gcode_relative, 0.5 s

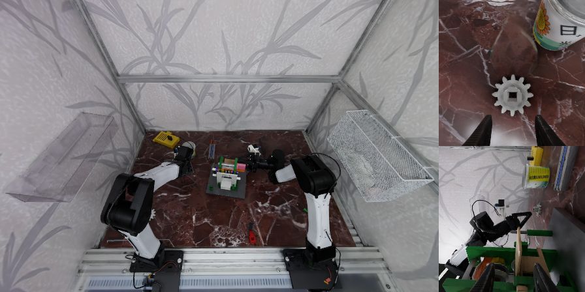R 416 -55 114, 14 99 1, 4 1 -100, 43. L 396 254 53, 48 18 -86, 35 -94 0, 47. Camera -51 61 800, 64 -1 -77, -1 -100 0

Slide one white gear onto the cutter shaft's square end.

T1 G91 G1 X0.0 Y0.0 Z0.0 A0.0 B0.0 C0.0 S43.7
T2 G91 G1 X12.2 Y4.1 Z-17.9 A-0.1 B0.2 C0.5 S36.9
